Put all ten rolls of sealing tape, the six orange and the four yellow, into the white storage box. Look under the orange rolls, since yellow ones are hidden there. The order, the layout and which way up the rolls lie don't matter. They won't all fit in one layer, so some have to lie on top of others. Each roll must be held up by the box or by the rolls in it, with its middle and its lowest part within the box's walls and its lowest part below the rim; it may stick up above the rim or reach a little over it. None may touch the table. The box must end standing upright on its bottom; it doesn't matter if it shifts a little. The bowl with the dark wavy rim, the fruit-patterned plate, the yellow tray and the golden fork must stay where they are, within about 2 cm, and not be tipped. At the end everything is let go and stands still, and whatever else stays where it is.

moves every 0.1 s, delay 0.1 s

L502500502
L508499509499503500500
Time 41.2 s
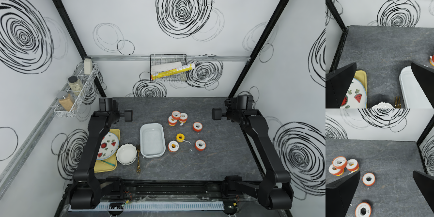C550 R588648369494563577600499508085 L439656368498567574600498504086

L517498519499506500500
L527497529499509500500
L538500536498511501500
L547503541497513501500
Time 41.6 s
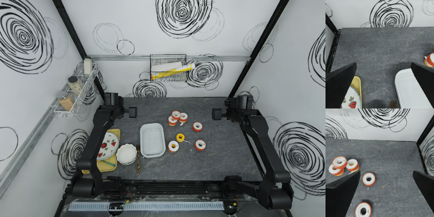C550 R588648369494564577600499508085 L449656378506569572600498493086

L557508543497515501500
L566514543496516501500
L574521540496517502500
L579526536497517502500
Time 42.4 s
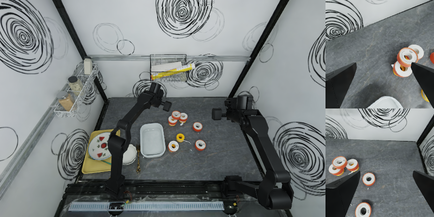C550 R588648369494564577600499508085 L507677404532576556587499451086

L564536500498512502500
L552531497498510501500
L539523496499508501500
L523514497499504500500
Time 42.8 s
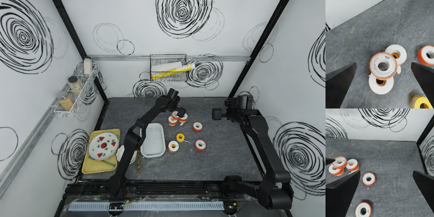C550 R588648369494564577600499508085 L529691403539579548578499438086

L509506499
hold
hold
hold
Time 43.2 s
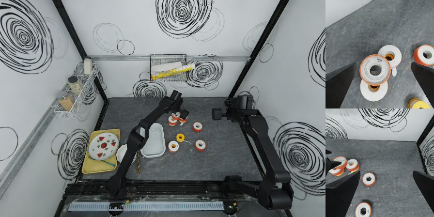C550 R588648369494564577600499508085 L531692402539579547578499437086

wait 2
L498504502
L496509505500500501500
L496512506
L496512506
L497512505
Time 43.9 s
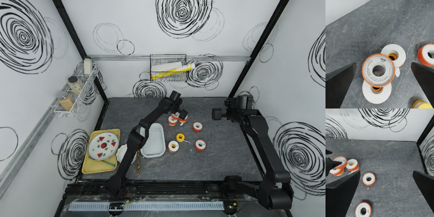C550 R588648369494564577600499508085 L529696405539579547578499438086

L497513504499500501500
L498515503
L499513503
L500514502
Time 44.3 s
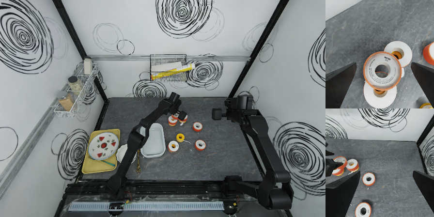C550 R588648369494564577600499508085 L529701406538580547578499438086

L501514501
L500513500
L500513500
L500508500500501500470
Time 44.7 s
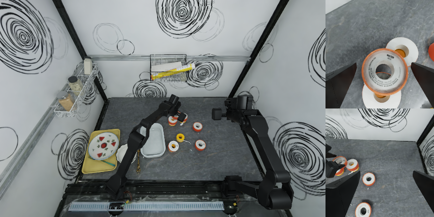C550 R588648369494564577600499508085 L528706406538580547578499438086

L500503499500501500470
L500500499500500500485
L500500500500500500491
L500500500500500500491
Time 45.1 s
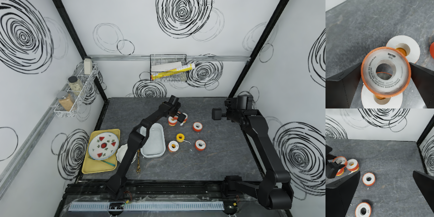C550 R588648369494564577600499508085 L529707406539580546578499437066

L500500500500500500491
L500492499
L500484499
L490476489499504501490
L481471479499509502490
L485482485499507501490
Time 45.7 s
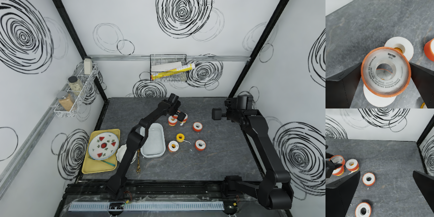C550 R588648369494564577600499508085 L525699402540581543574499433066

L495494495
hold
L501502499
hold
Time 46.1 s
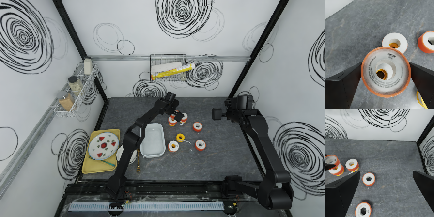C550 R588648369494564577600499508085 L524697401541581542572499431066

hold
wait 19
L497500498500501501490
L489500493500504503490
L480501485499508504490
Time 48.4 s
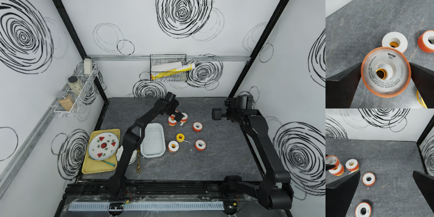C550 R588648369494564577600499508085 L522697399541582541571500430066

L471501477498513505490
L465502469497516506490
L462503463497517505490
L462502458498518504490
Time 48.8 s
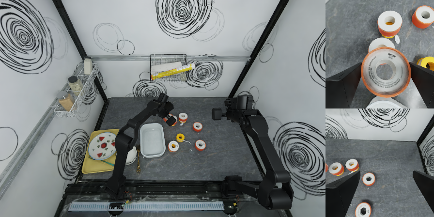C550 R588648369494564577600499508085 L509697388543586529555501417066

L464504456498518503490
L468505457499516502490
L474505461499514501490
L481504469499511500490
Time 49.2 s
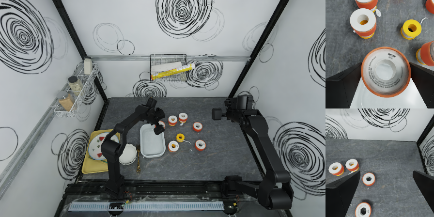C550 R588648369494564577600499508085 L496698371547587517536499407066

L489502481500506499490
L496500492
hold
hold
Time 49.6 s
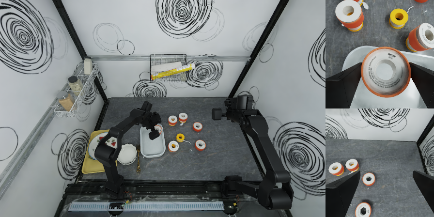C550 R588648369494564577600499508085 L493698366548586515530499405066

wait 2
L499505500500496498490
L498510499501491496490
L498513499502489495490
L499513499502491495490
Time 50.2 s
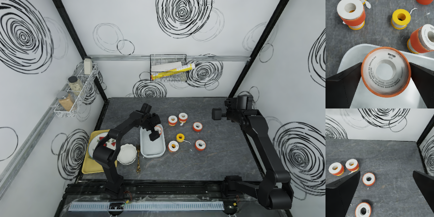C550 R588648369494564577600499508085 L493701366550584520540499408066

L499513500501493497490
L498514500501495498490
L499513500501497499490
L500513500
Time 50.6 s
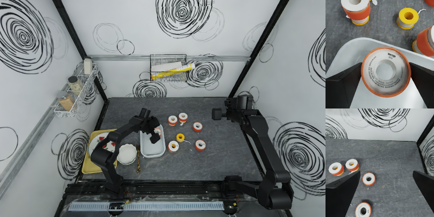C550 R588648369494564577600499508085 L492706365551582526546499411066

L500513500
L499515500
L499515500
L500514501
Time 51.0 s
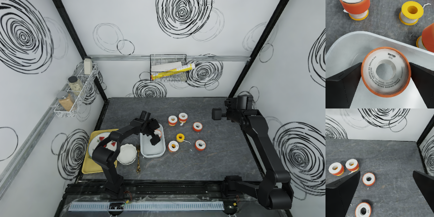C550 R588648369494564577600499508085 L492712365551582526546499411066

L500514501
L500514501
L500511500
L500507500
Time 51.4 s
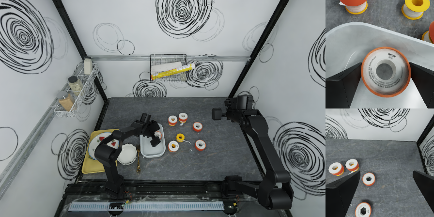C550 R588648369494564577600499508085 L492717365551582526546499411066

L500503500499500500515
L499502500499500500515
L500500500500500500511
hold
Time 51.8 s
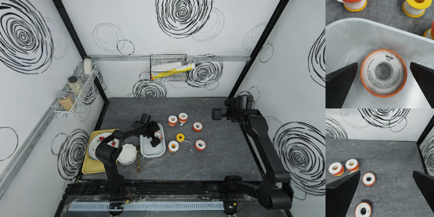C550 R588648369494564577600499508085 L492718365551582525546499411079

hold
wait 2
L499492500
L499484500
L506469500499501501500
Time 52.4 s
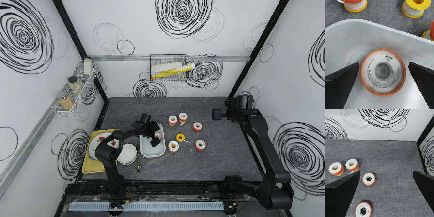C550 R588648369494564577600499508085 L492715365551582525546499411079

L512459499498501503500
L522453499498501506496
L527454499497502508500
L518472498498501505500
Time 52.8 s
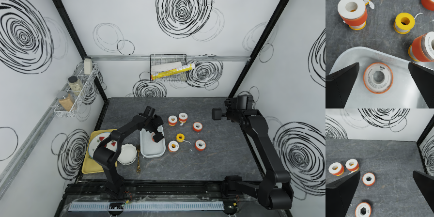C550 R588648369494564577600499508085 L500698365545586522544499410071

L504492499
L499502501
hold
hold
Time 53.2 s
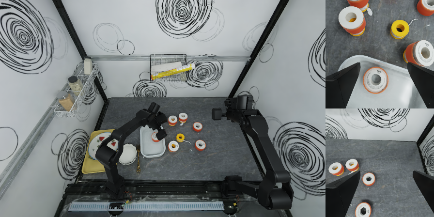C550 R588648369494564577600499508085 L501696365544587521544499410074

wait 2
L501501500
L507502502498501502500
L514503505497501503500
L520505506496501505500
L525509507496501507500
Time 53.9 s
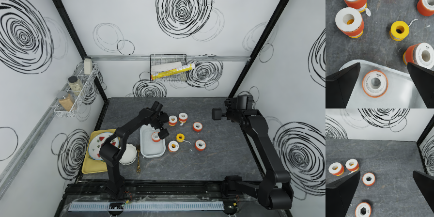C550 R588648369494564577600499508085 L506697367541590517543498410074

L529511506495502508500
L532513504495502509500
L533515502496502509500
L533517498496502509500
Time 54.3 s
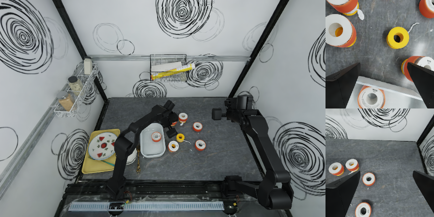C550 R588648369494564577600499508085 L518702368530595510540497409074

L531519496496503510500
L529519493497503509500
L524518492498502508500
L520516492499502507500
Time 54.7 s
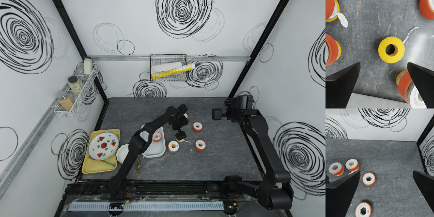C550 R588648369494564577600499508085 L529710366517598505537498407074

L514512494499501506500
L507507496499500503500
L503503498
hold
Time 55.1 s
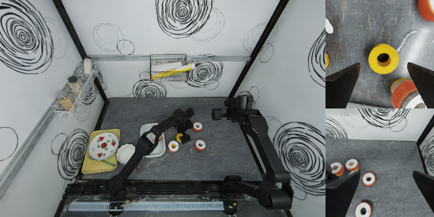C550 R588648369494564577600499508085 L533713364512599504536499407074

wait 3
L501506500
L502512500
L501510499
L501510499
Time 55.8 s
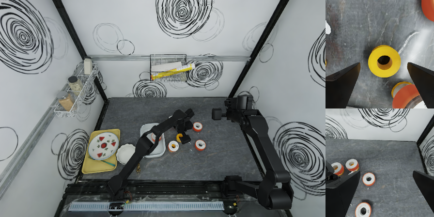C550 R588648369494564577600499508085 L533717364512599504536499407074

L500512500
L500509500
L500508500
L500509500
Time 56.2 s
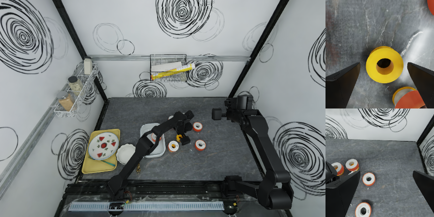C550 R588648369494564577600499508085 L533720364512599504536499407074

L500507500500500500470
L500503500500500501470
L500500500500500500484
L500500500500500500492
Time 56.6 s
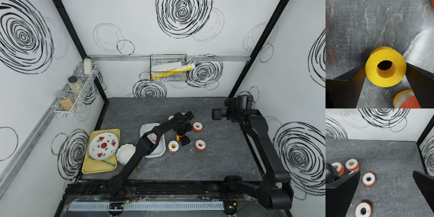C550 R588648369494564577600499508085 L533722364512599504536499407053

L499501500500500500492
L500500500500500500492
L499492499
L500483499
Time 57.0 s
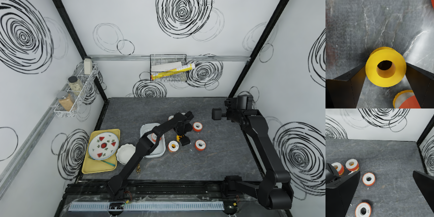C550 R588648369494564577600499508085 L533721364512599504536499407053

L495474498501502500490
L490468495501504500490
L483466491500507501490
L479466489500508501490
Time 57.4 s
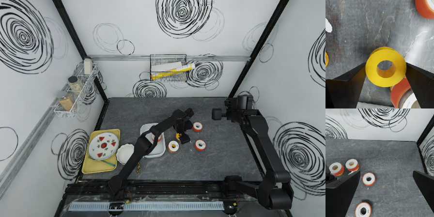C550 R588648369494564577600499508085 L530709362512599504532500405053

L486480493500505501490
L495494498
hold
hold
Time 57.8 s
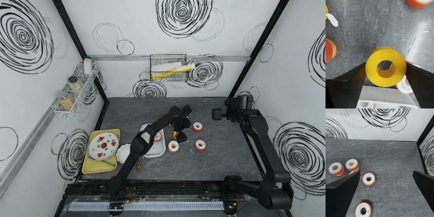C550 R588648369494564577600499508085 L527703361512599503527500404053

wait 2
L497499499500502500490
L487494495500506501490
L474489491500511501490
L463487486500516502490
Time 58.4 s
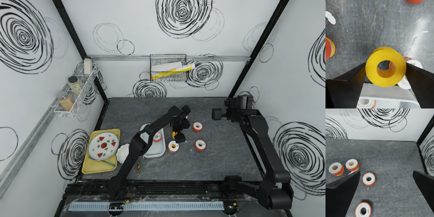C550 R588648369494564577600499508085 L522701359511599502520500402053

L456487481501519502490
L452489477501520502490
L453493474500519502490
L459496474500517502490
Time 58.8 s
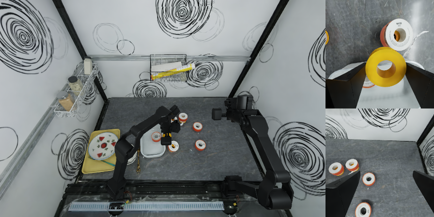C550 R588648369494564577600499508085 L503696350510600499493499400053

L467499477500514501490
L480499486500509500490
L492500494500504500490
hold
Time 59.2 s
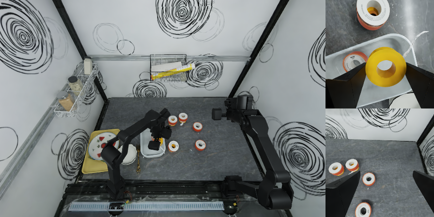C550 R588648369494564577600499508085 L494696344509600497480499402053

hold
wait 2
L500505501
L500511502
L501514501
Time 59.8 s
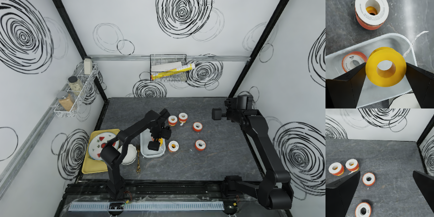C550 R588648369494564577600499508085 L495697344509600497480499402053

L501514501
L500514501
L500514501
L500514501
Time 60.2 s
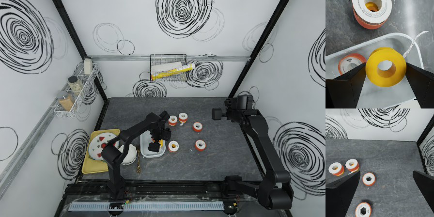C550 R588648369494564577600499508085 L495703345509600497480499402053

L500515501
L501514500
L500514500
L500514500
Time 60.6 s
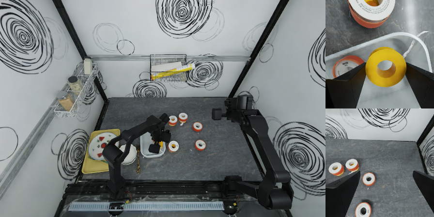C550 R588648369494564577600499508085 L495709345509600497480499402053

L500514500
L501514500
L500515500
L500515500
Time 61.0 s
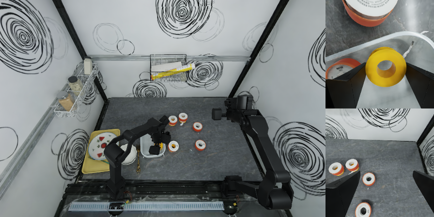C550 R588648369494564577600499508085 L495714345509600497480499402053

L500515500
L500511500
L500507500
L500503500500500500515
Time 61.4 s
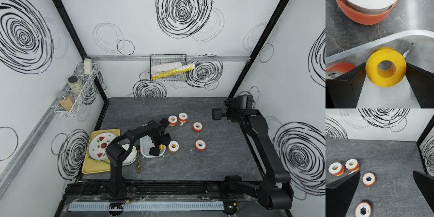C550 R588648369494564577600499508085 L495719345509600497480499402053

L500501500500500500515
L500501500500500500511
hold
hold
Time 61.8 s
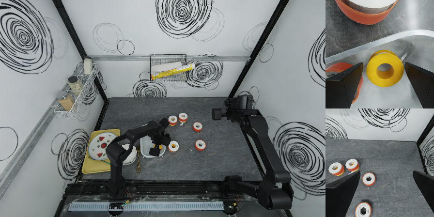C550 R588648369494564577600499508085 L495719345509600497480499402065

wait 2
L499492500
L499484500
L503469500500501500500
L507458500500502500500
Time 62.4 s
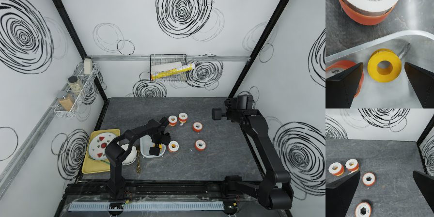C550 R588648369494564577600499508085 L495713345509600497480499402065

L517453500501506501521
L525454499501509502521
L518473499501507502509
L505491500
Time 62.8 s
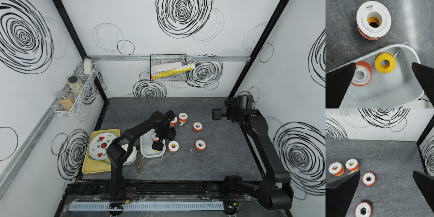C550 R588648369494564577600499508085 L502696344508600497471499404087

hold
hold
hold
hold
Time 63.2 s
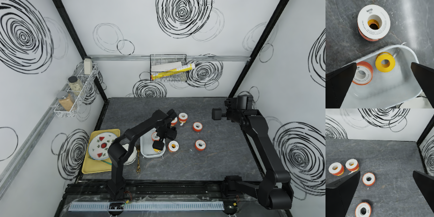C550 R588648369494564577600499508085 L502697345507600497471499404086

L512503502501504501500
L535511504501512503500
L553519502502518505500
L546518499502516504500
L522510499502507502500
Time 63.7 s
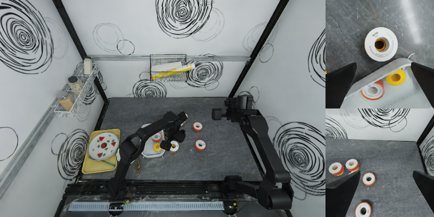C550 R588648369494564577600499508085 L519703346501600498452499412086

L504502501
hold
hold
hold
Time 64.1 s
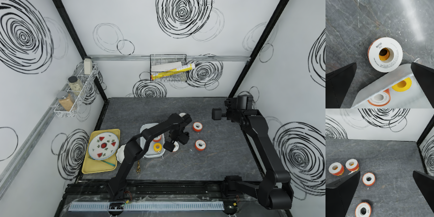C550 R588648369494564577600499508085 L519704346501600499452500412086

hold
L501505499
L500510497
L500513497
L501513498
L501513500
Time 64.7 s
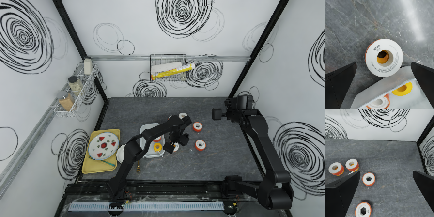C550 R588648369494564577600499508085 L519708345501600499452500412086

L501512500
L500513500
L500514501
L500513500
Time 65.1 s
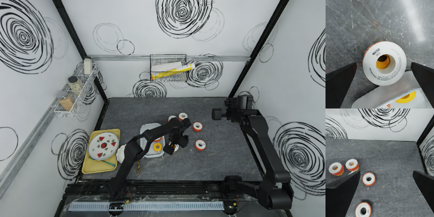C550 R588648369494564577600499508085 L519713345501600499452500412086

L500512500
L500507500500501500471
L501502500500501500471
L500500500500500500485
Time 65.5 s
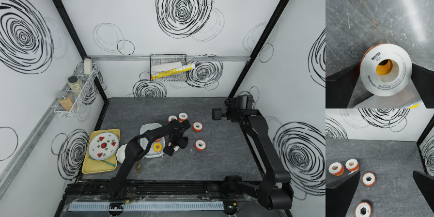C550 R588648369494564577600499508085 L519716345501600499452500413068

L501500500500500500490
L500501501500500500490
L500500501500500500490
L500492500
L500484500
L500475500
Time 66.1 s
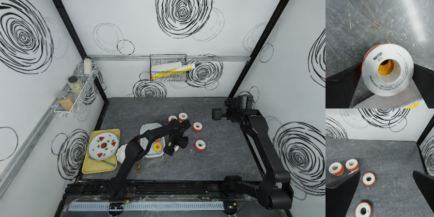C550 R588648369494564577600499508085 L520713345501600499451500413068

L499470499
L499469499
L500469499
L500481499
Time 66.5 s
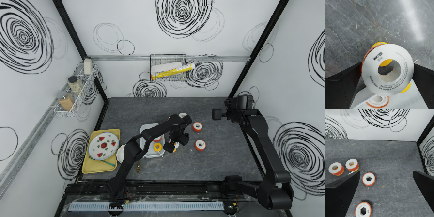C550 R588648369494564577600499508085 L519702345501600499451499413068

L499493500
hold
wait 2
L496500502499498499490
L483498507499492498490
